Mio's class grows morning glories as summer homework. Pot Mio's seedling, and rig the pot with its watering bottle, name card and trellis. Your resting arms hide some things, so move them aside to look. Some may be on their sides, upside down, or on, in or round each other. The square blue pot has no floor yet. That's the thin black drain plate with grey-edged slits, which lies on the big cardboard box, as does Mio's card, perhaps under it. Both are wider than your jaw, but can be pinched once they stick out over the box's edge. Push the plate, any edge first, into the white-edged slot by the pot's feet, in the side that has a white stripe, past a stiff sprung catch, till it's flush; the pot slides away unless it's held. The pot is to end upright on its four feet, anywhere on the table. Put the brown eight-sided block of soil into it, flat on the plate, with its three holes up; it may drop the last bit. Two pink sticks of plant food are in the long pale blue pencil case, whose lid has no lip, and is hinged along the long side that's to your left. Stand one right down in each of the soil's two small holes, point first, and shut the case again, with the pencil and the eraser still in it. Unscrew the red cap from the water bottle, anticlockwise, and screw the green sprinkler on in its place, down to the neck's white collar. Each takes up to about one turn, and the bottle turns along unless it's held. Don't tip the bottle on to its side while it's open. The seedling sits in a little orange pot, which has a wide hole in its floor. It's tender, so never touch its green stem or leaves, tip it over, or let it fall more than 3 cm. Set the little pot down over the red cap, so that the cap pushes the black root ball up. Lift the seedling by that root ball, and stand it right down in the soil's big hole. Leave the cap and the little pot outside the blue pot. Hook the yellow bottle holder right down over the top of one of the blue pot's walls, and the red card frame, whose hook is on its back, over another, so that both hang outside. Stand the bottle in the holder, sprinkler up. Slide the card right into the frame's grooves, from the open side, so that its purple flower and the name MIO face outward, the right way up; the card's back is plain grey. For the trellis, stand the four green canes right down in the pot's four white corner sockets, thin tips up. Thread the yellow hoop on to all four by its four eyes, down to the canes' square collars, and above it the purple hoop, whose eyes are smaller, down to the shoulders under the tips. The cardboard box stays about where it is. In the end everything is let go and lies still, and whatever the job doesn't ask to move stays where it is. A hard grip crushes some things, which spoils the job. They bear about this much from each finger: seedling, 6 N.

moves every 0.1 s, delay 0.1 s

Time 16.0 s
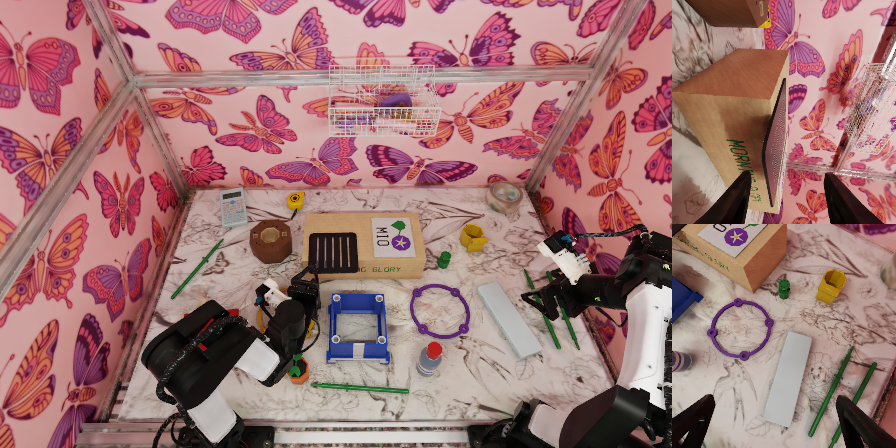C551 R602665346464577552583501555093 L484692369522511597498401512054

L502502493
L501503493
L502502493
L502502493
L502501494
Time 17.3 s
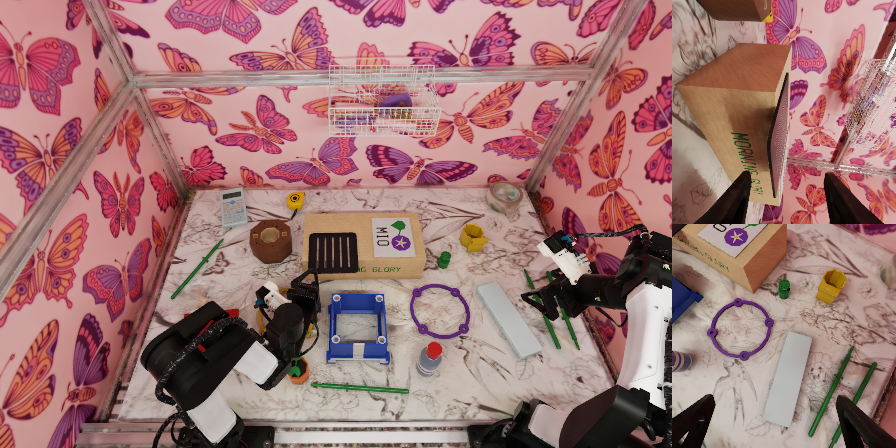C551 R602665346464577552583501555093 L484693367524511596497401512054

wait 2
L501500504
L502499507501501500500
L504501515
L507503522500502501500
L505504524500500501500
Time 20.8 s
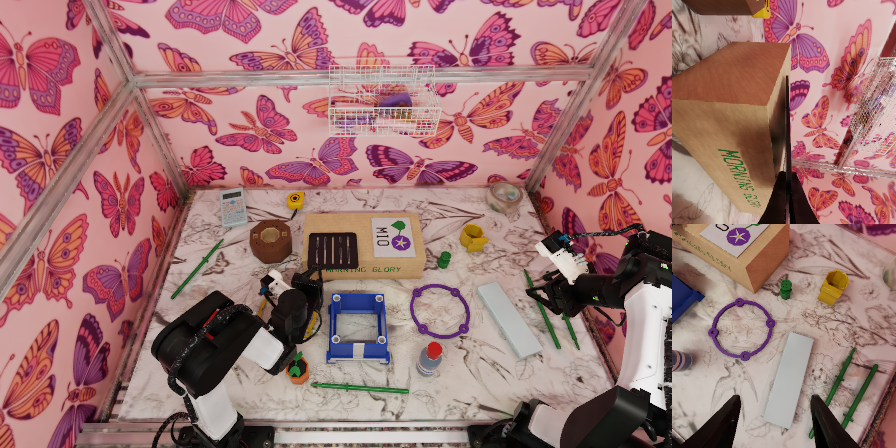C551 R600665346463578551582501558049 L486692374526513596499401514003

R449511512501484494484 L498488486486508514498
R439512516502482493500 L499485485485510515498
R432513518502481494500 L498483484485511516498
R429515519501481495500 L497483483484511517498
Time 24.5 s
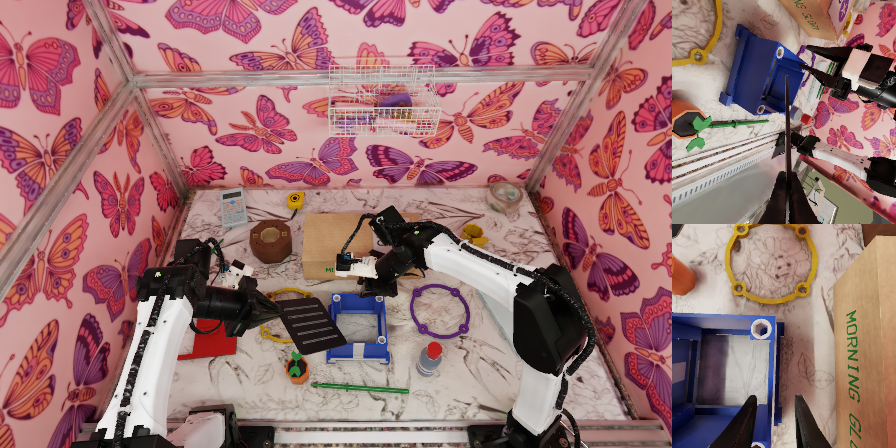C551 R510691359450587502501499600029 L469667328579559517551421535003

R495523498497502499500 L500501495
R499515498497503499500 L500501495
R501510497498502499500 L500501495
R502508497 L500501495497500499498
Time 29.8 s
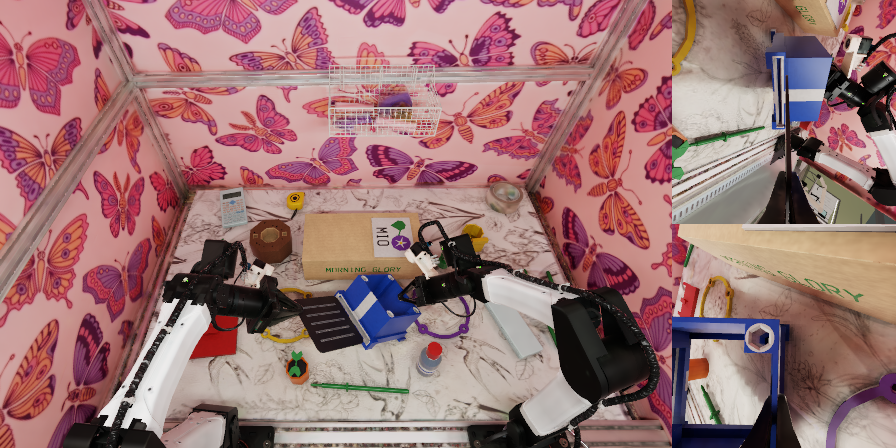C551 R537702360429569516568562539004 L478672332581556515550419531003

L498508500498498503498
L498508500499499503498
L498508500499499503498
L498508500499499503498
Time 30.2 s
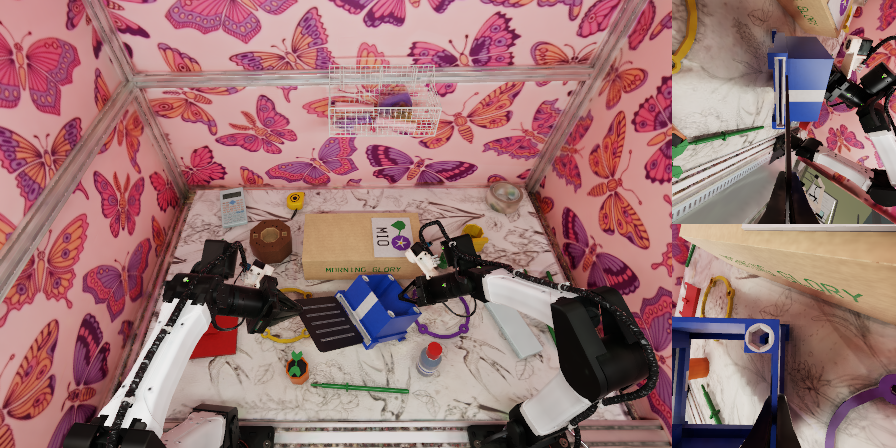C551 R537702360428568516568562539004 L478673332581556515550420533003

L498507500500499503498
L499504501
L499502501
hold
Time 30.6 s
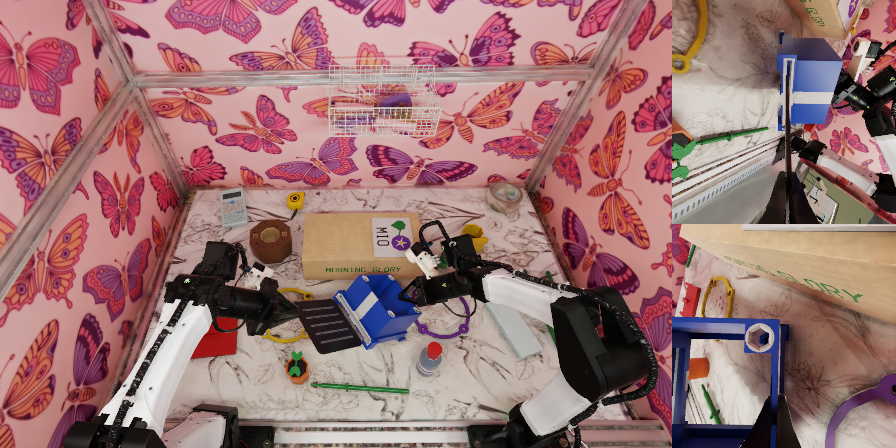C551 R537702360428568516568562539004 L477675332580559515552421534003

hold
hold
hold
L503500504502500500498
L506502508503501501498
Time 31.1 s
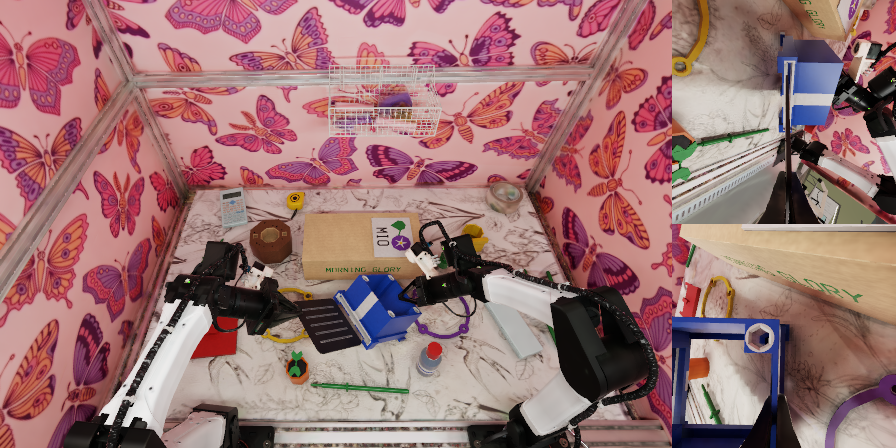C551 R537702360428568516568562539004 L477675332579559515552421534003

L508504510
L509505510
L508507510
L508508508
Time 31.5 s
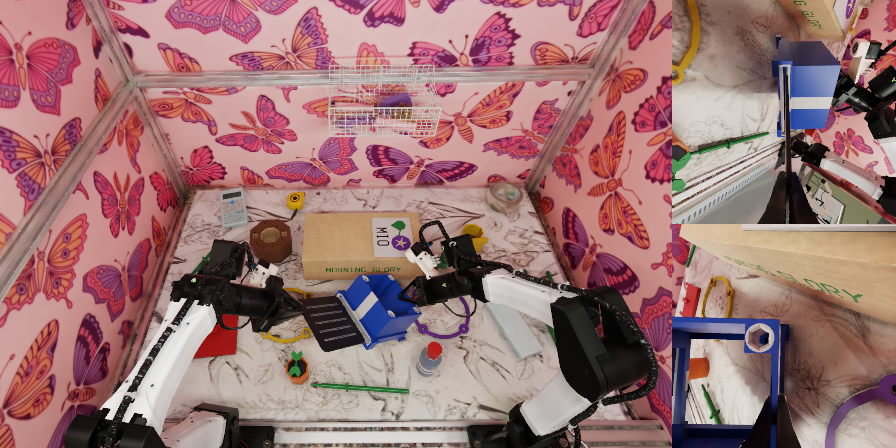C551 R537702360428568516568562539004 L480676334579559516553421530003

L508508509
L508508509
L511509514501499499498
L515511518503499499498
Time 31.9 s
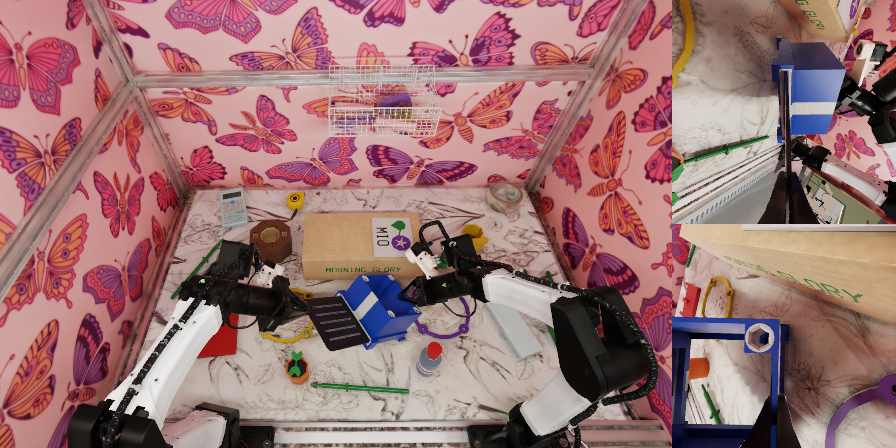C551 R537702360428568516568562539004 L482678335579559515553421531003

L519513520504499499498
L522515521504498499498
L523516522503498499498
L523516522503499499498
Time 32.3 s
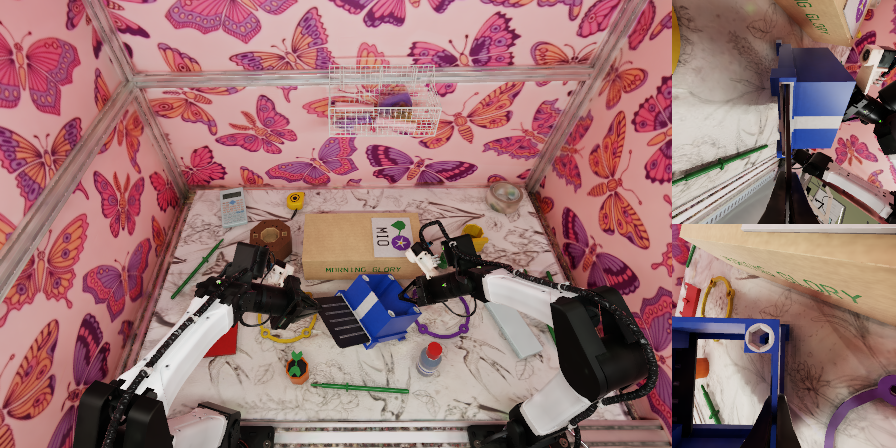C551 R537702360428568516568562539004 L488683338579559516553421531003

L523516521503499499498
L523516520503498499498
L522516519503498499498
L521515517502498499498
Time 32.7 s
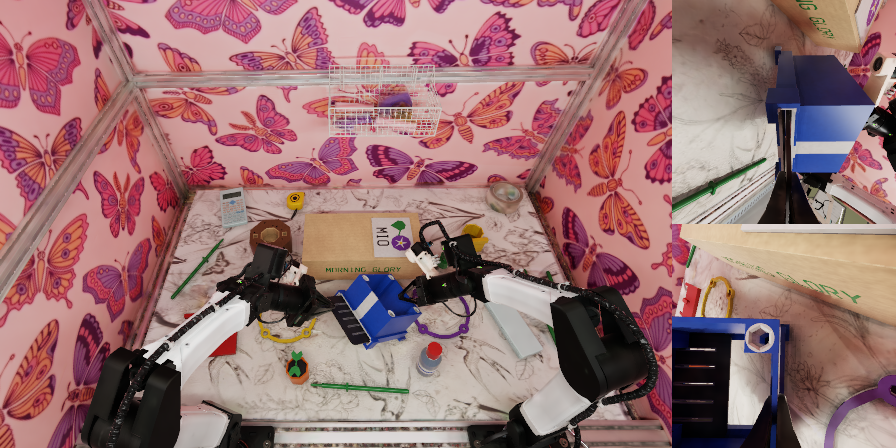C551 R537702360428568516568562539004 L494690342579559515553421531003

L517513514501499499498
L514511511500499499498
L508507506
L505505503499500500498
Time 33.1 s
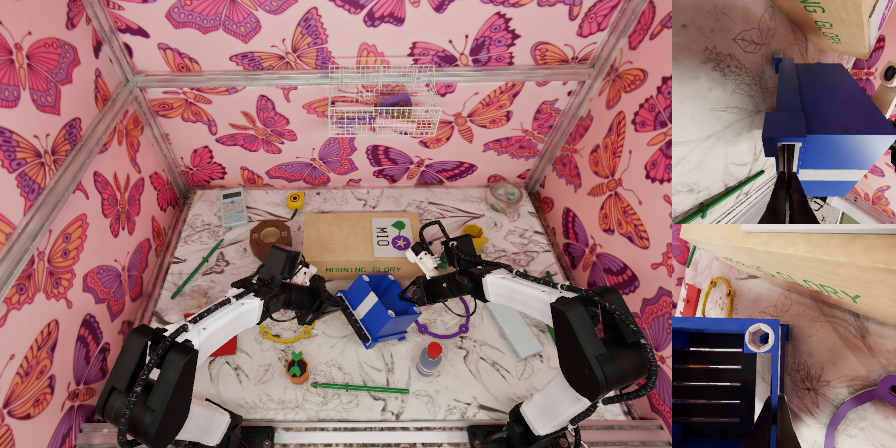C551 R537702360428568516568562539004 L499694345579559515553421532003

L502503501
L502503501
L502503501
L502503501
L502503501
L502503501
L502502501
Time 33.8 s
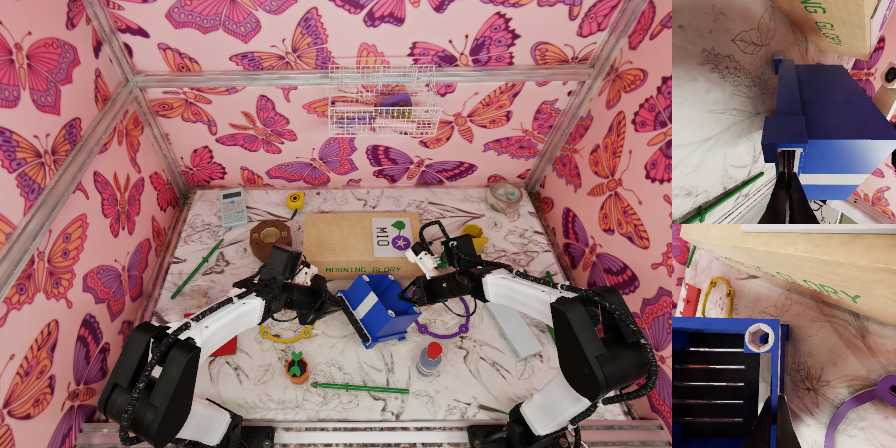C551 R537702360428568516568562539004 L500695345579559515553421532003

L501502501
hold
hold
hold
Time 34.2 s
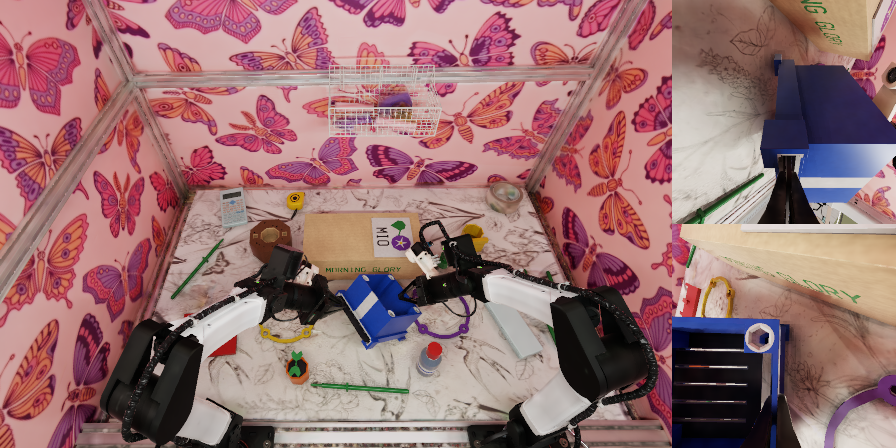C551 R537702360428568516568562539004 L500695346579559515553421532003

L500500499499500501514
L499500499499499501508
L499500500500499500505
L500497503
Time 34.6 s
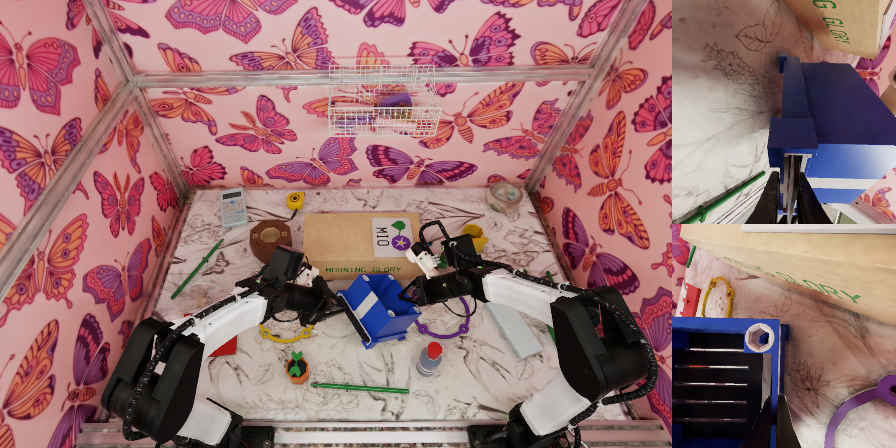C551 R537702360428568516568562539004 L500696345579560513553422534012

L499497503
L499497503
L499497503
L494494499501500500500
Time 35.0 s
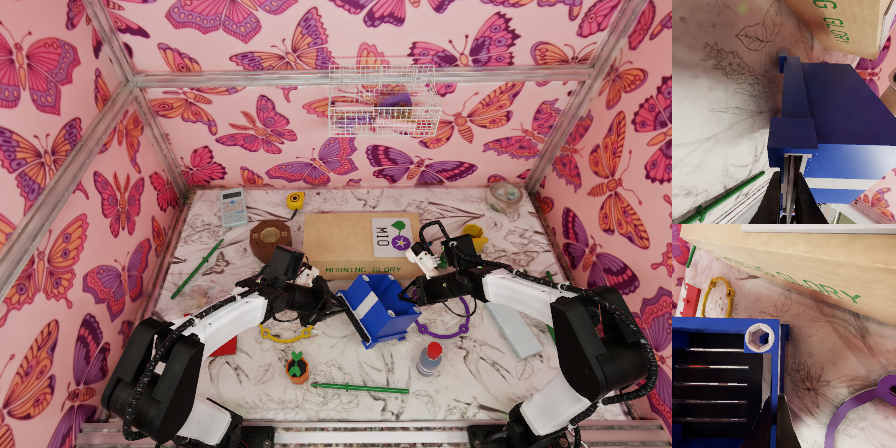C551 R537702360428568516568562539004 L500696345579560514553423534010

L489492494499500500500
L486492489496500504500
L483493486493499508500
L482501481485497520500
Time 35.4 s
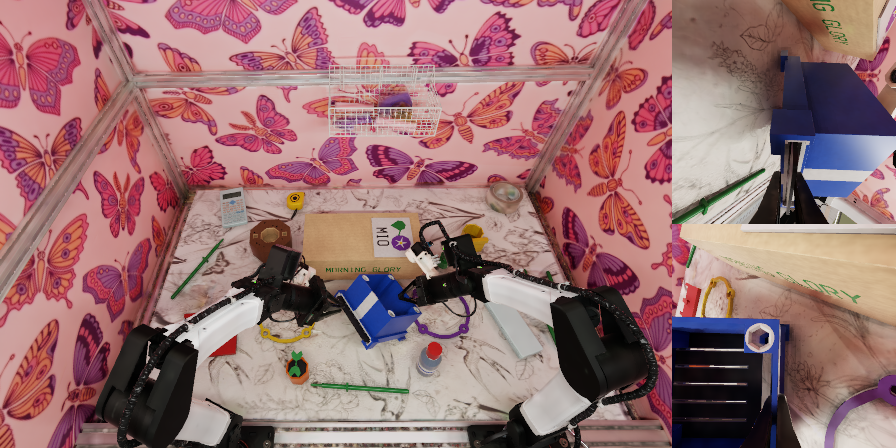C551 R537702360428568516568562539004 L498694344578561514554424535010

L480508478478494532500
L478509476476494542500
L477512472474494549500
L474512472477494553500
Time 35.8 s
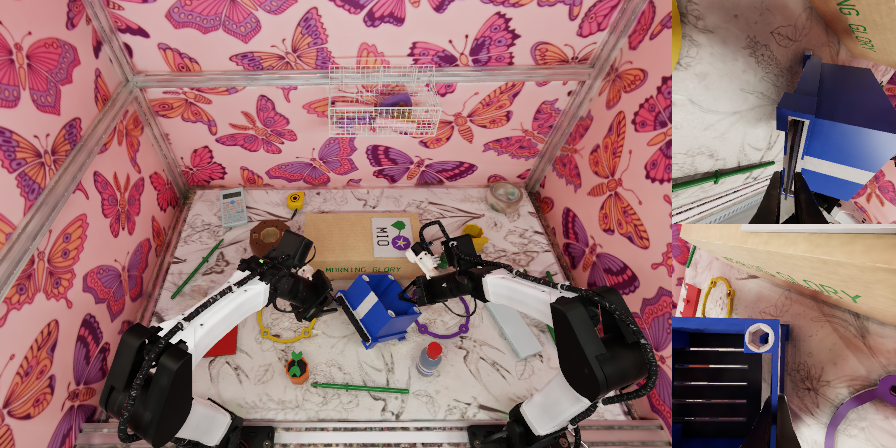C551 R537702360428568516568562539004 L496690342559580508569444546010

L471508474480495555500
L472504477486497554500
L472500480490499553500
L478502482493499543500
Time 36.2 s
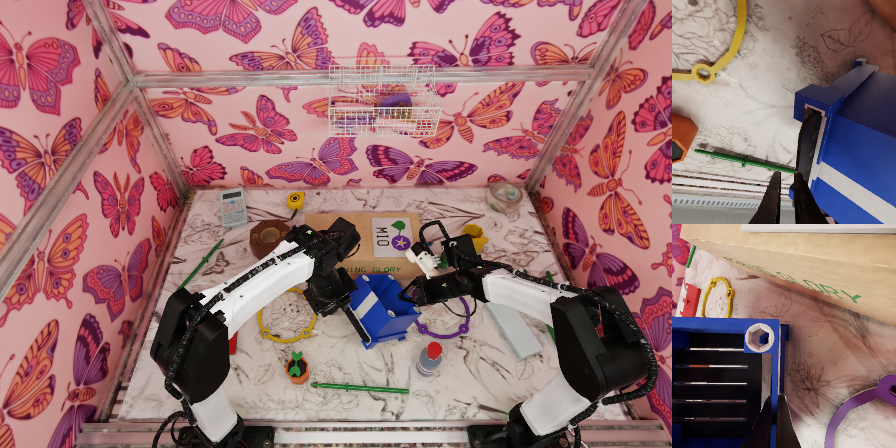C551 R537702360428568516568562539004 L496689339518598498585485551010

L484503487495499534500
L491508492496498520500
L499511497497498511500
L499512498497498507500
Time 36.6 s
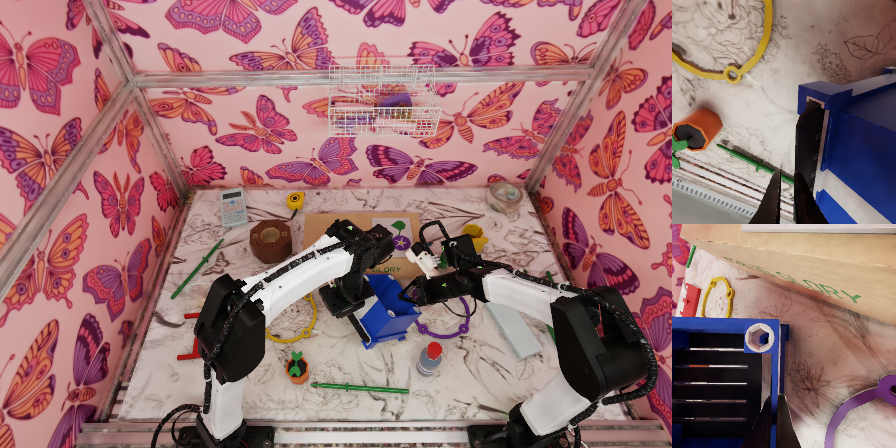C551 R537702360428568516568562539004 L498690338494600497586506550010

L500513498497499506500
L500513498496499506500
L501512498496500506500
L500510497496500506500
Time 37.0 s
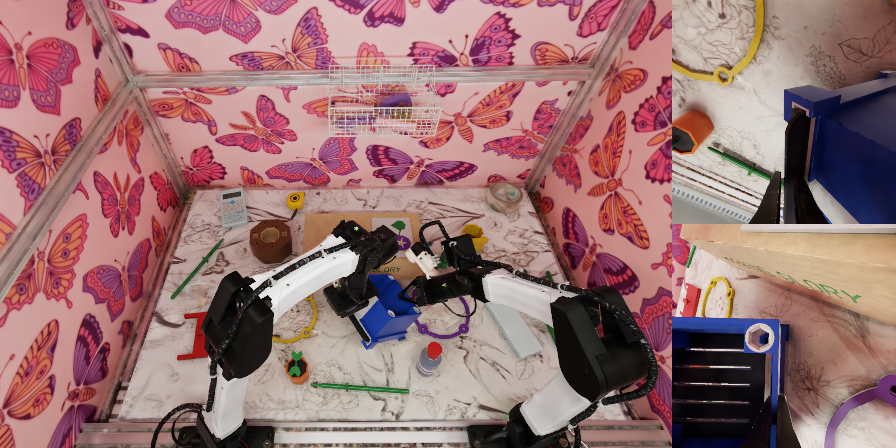C551 R537702360428568516568562539004 L500692339494600498586506551010

L499508495495500506500
L499508495496500505500
L499508495496500505500
L499508495497500504500
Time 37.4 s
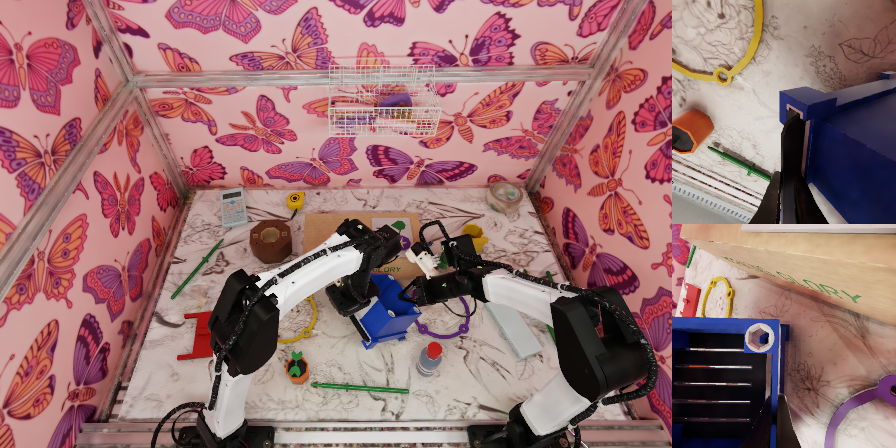C551 R537702360428568516568562539004 L501692340492600496585509551010

L499508495497500504500
L499508495497500504500
L499508495497500504500
L499508495497500504500
L499508495497500503500
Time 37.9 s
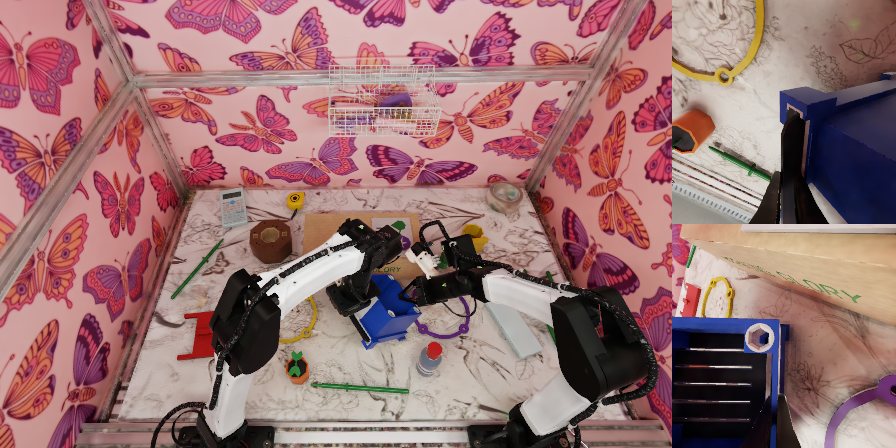C551 R537702360428568516568562539004 L501692340491600496585510551010

L499508495497500502500
L499508496497500502500
L499508496497500502500
L499508496497500501500
L499507496497500501500
L499507496497500501500
L497502493497500502500
L495497491496500503500
L489491488496500503500
L483486486497500502500
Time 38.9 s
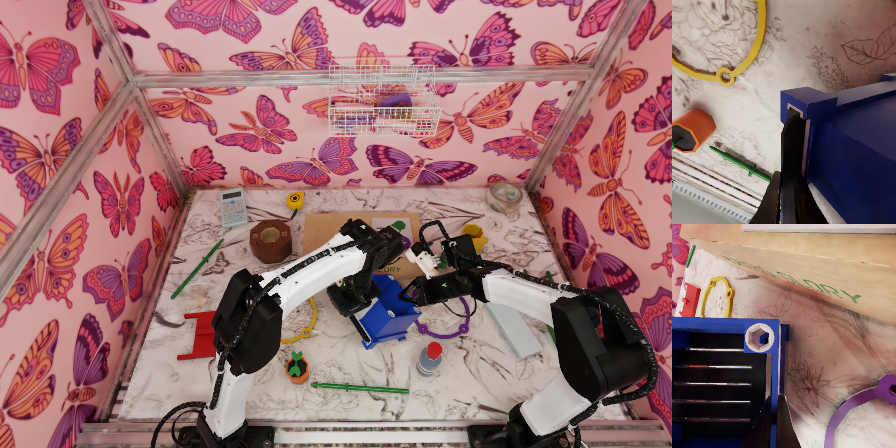C551 R537702360428568516568562539003 L501692340490599496585511552010

L481488486
L480491485498500500500
L481494486
L482497486496500502500
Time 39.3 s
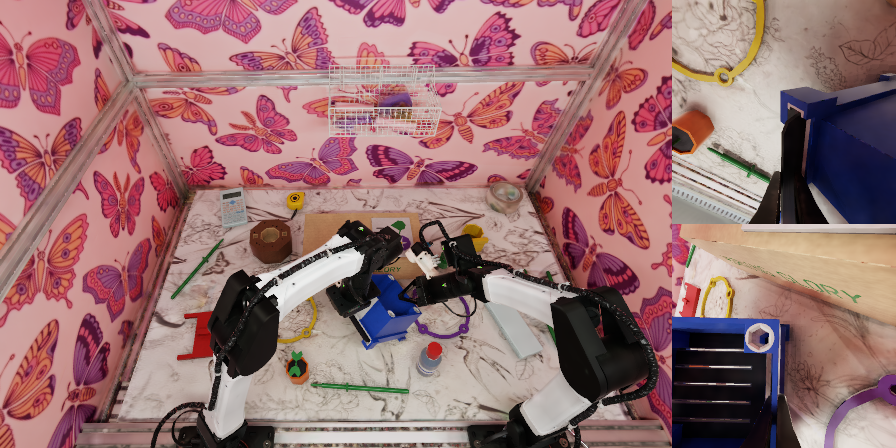C551 R537702360428568516568562539003 L501693339492600498585508552010

L484499486495500504500
L487501487494500505500
L489503488494500505500
L492504490494500505500
L494506491494501505500
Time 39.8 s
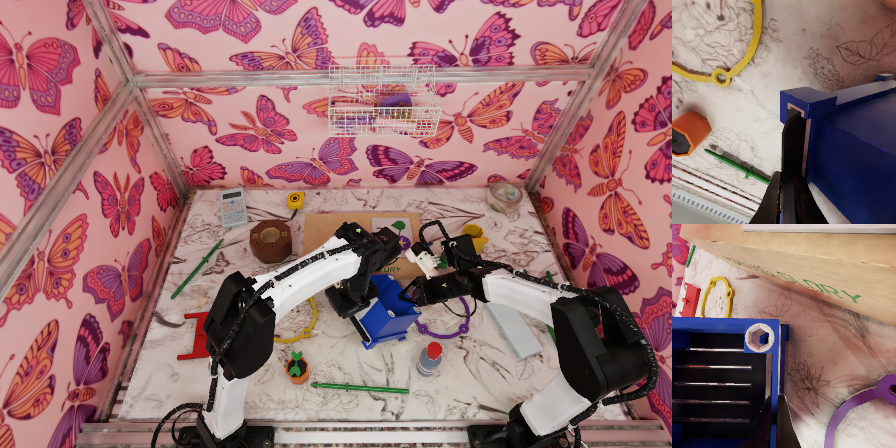C551 R537702360428568516568562539003 L501693339493600499585506552010

L497507493494501505500
L498508493494501504500
L499508494495501504500
L499509494495500503500
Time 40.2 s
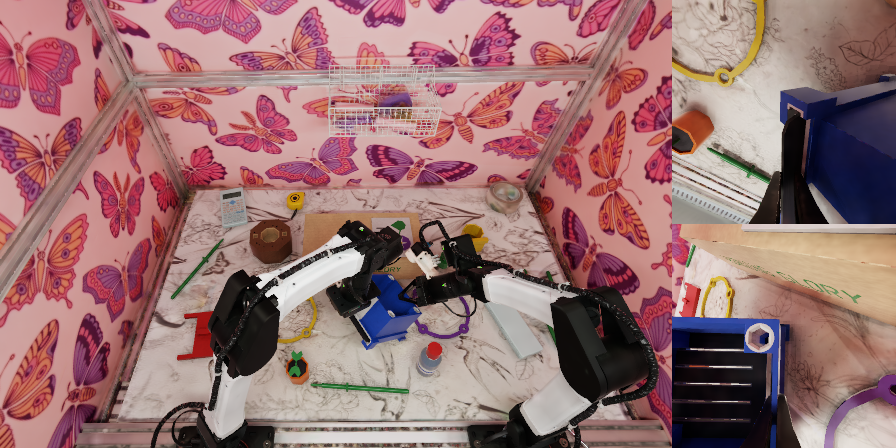C551 R537702360428568516568562539003 L501693340491600498585509552010

L499509494496500502500
L499509494496500502500
L499509494496501502500
L499509494496501501500
L499509494496501501500
L499509494496501502500
L499509494496501502500
L499509494496501502500
L499509494496501501500
L499509494496501501500
L500509494496501501500
L499509494496501502500
L498504492496501502500
L496499490495501503500
L492494487495501502500
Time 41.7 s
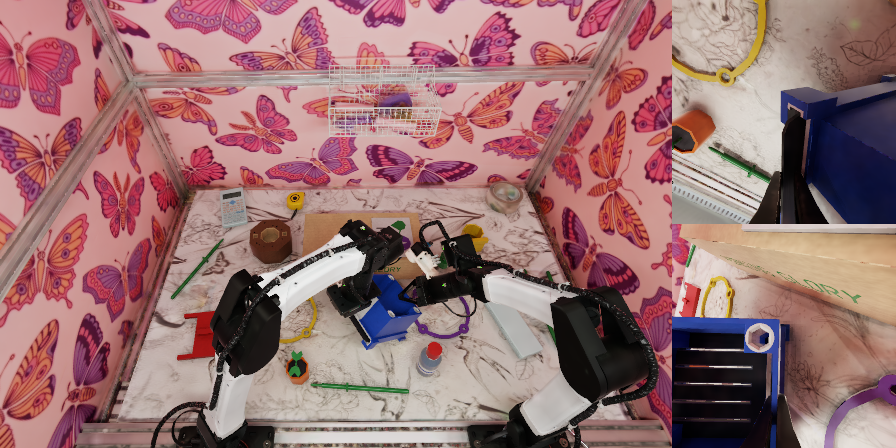C551 R537702360428568516568562540003 L501693340490599497585510552010

L488488485495500502500
L484487484496501501500
L481485482497501501500
L481490483
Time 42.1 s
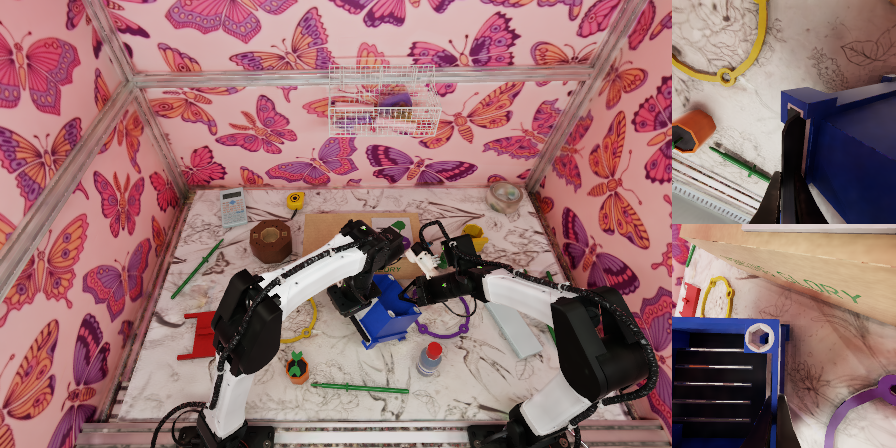C551 R537702360428568516568562540003 L501692339490599498585510552010

L482495484497501501500
L482498484496501502500
L481500483494501504500
L481500483493501505500
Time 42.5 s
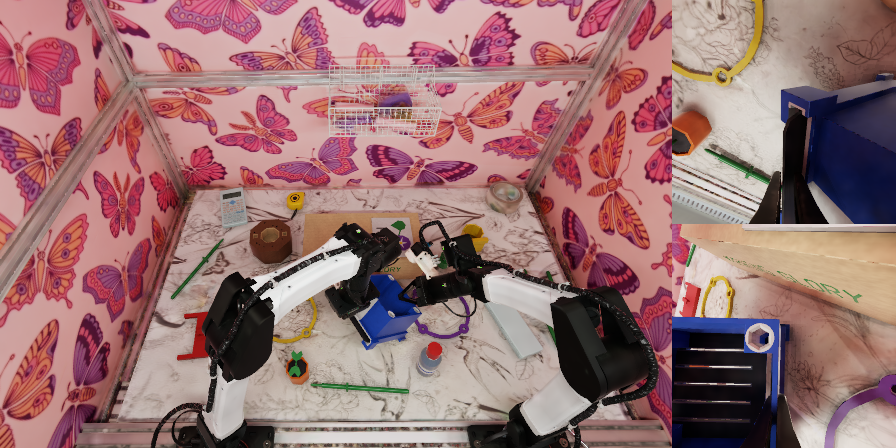C551 R537702360428568516568562540003 L500693339493600500585506552010

L481500483493501506500
L481500483493500506500
L481500483493500506500
L481500483493501506500
L481500483493501506500
L481500483493501506500
L481500483493501506500
L481500483493501506500
L481500483493501506500
L481500483493501506500
L481500483493501506500
L481499483493501506500
L500500500500500500500
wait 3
L498496498
L497492497499500501500
L495486493496500503500
L493480488493501505500
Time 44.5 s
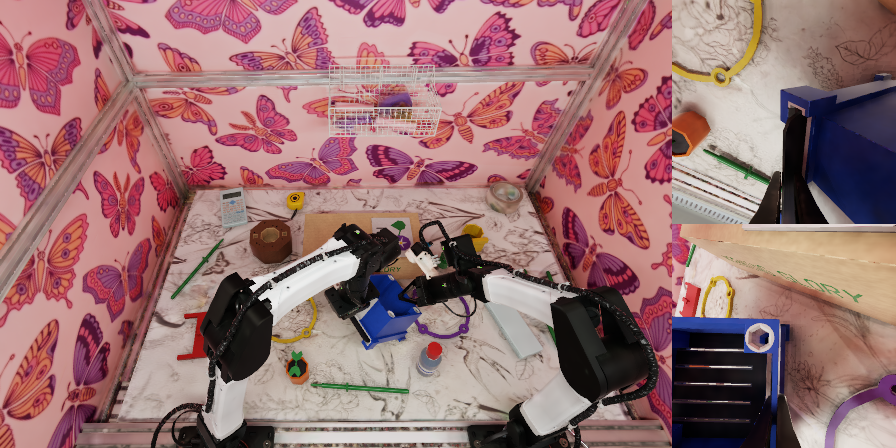C551 R537702360428568516568562539003 L501692339494600500585505552010

L490478485491501506500
L487478484491501507500
L486488489496500503500
L488497495500500499500
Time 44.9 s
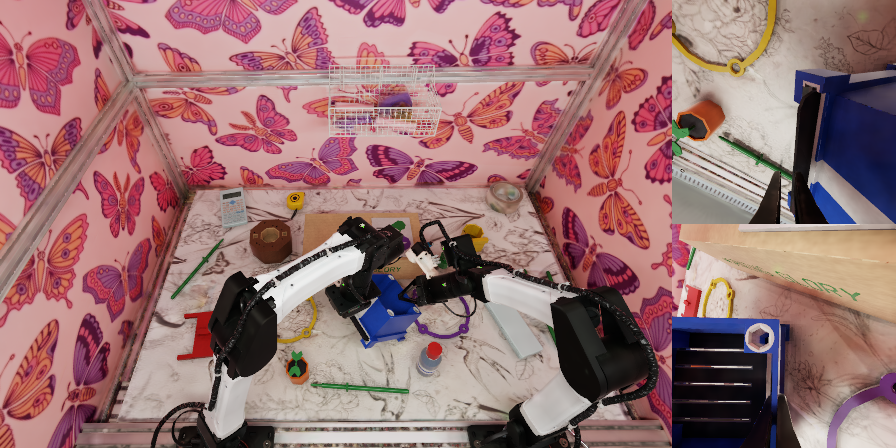C551 R537702360428568516568563537003 L500688337489599494585512551010

L489504497
L492503501504500496500
L496497503504500496500
L497495502503500497500
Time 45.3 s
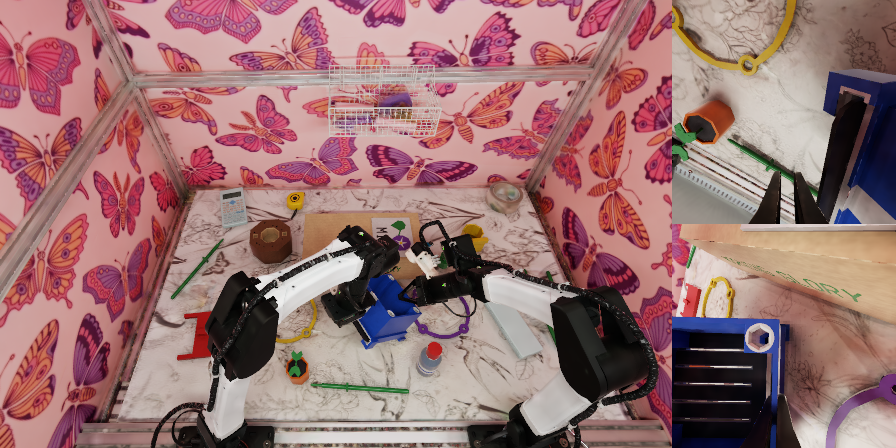C551 R537702360428568516568563539003 L496694334486599491584517551010

L498492503503500497500
L497491503503500497500
L496489503503500497500
L496488503503500497500
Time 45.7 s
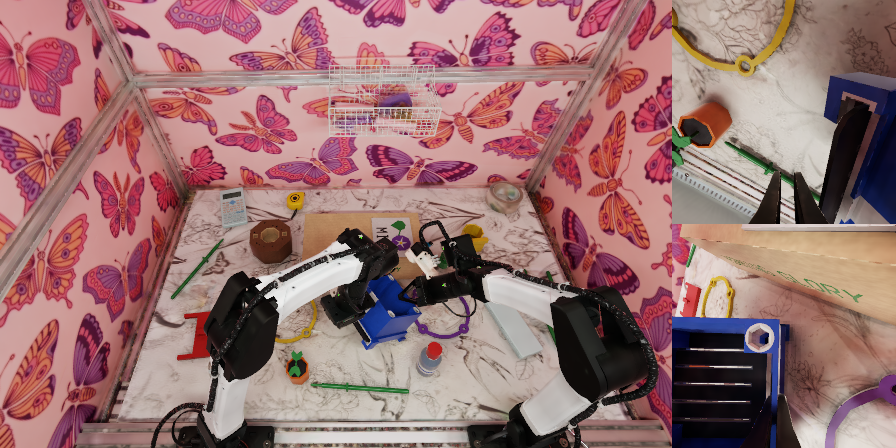C551 R537702360428568516568562539003 L496695334486599491584517551010

L496488503503500497500
L496487503503500497500
L497488503502500498500
L497492502
